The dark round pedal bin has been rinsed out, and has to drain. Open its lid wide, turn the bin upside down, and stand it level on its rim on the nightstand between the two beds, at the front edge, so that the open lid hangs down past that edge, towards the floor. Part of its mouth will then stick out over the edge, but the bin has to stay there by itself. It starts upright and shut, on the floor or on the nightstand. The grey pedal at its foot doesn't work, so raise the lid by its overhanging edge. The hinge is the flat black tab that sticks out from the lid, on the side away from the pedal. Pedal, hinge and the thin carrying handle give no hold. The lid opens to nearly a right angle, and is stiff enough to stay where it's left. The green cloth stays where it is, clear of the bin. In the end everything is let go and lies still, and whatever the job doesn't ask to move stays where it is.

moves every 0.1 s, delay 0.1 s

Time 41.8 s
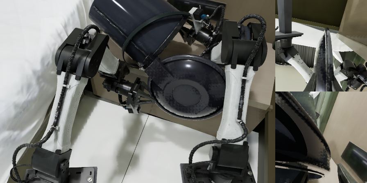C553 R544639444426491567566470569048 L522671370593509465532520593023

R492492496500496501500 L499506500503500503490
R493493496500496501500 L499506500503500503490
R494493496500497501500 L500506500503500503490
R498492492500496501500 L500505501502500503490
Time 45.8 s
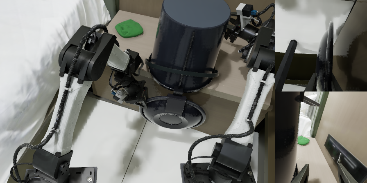C553 R583633441421490561561471574049 L514697379549585482527504596022

L492503522510501507490
L491503523510501507490
L491502523509501506490
L491502522509501505490
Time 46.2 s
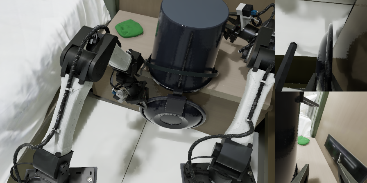C553 R583633441421490561561471574049 L514698380546588484527503596022

L492502521508501505490
L493501520508501504490
L493501520508501504490
L493501520508501504490
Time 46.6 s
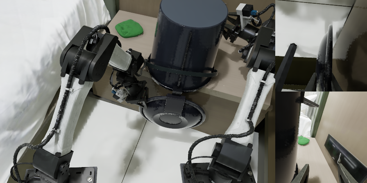C553 R583633441421490561561471574049 L513698380544588485527503596022

L494501519508501503490
L495502516506501502490
L496503511505501501490
L496503508503500500490
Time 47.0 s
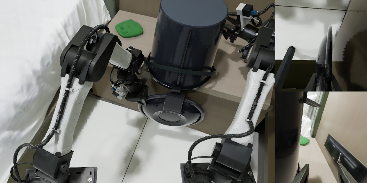C553 R583633441421490561561471574049 L512697383541590488528500596022

L497503505
L498503502
L500503500
L503502499
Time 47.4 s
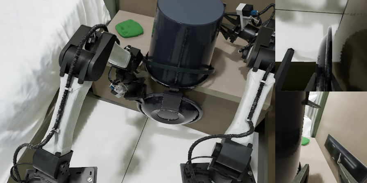C553 R583633441421490561561471574049 L511698385540591490527499596022

L503501498
L503501498
L503500498
L503500498
L503500498
L503500498
L503500498
L502499498
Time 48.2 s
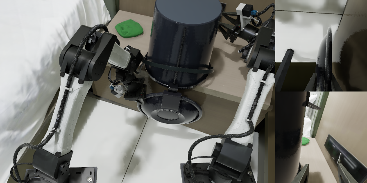C553 R583633441421490561561471574049 L511698385540591490528498596022

L502499498
L502499498
L502499498
L502499498499501499539
L502499498499501499539
L502500497499501499531
L500500496
L500500495
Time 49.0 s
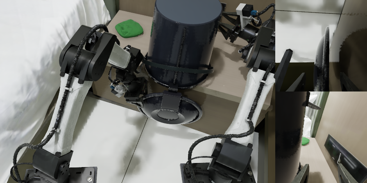C553 R583633441421490561561471574049 L511698386541591492527496596060

L500500495
L500500496
L496491498
L491481499
L484464500
L478447502
L481441504
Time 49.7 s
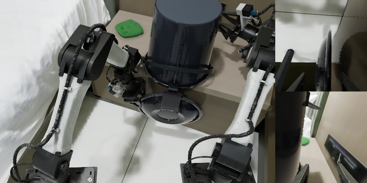C553 R583633441421490561561471574049 L508697386540591490527499596060

L487443504
L494460500
L498474495
L499481494
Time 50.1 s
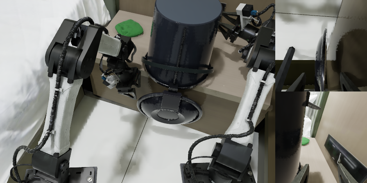C553 R583633441421490561561471574049 L503686388540591491526498596060

L500481496
L501481498
L501481499
L502482500
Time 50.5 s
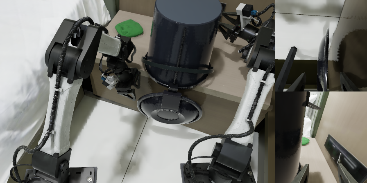C553 R583633441421490561561471574049 L503686387539591489527499596060

L502486501
L502492501
L501498500
hold
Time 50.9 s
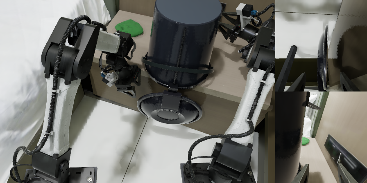C553 R583633441421490561561471574049 L503681387540591490528498596060

hold
hold
hold
hold
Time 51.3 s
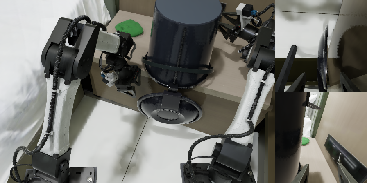C553 R583633441421490561561471574049 L503681387541591490528498596060

hold
hold
hold
hold
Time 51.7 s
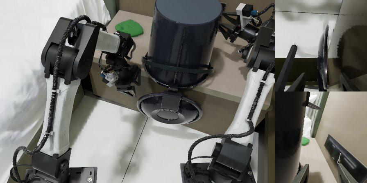C553 R583633441421490561561471574049 L503681387541591490528498596060

hold
hold
hold
hold
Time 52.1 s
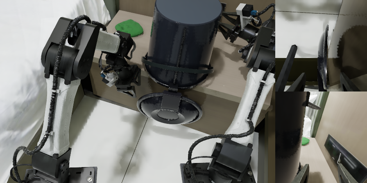C553 R583633441421490561561471574049 L503681387541591490528498596060

done
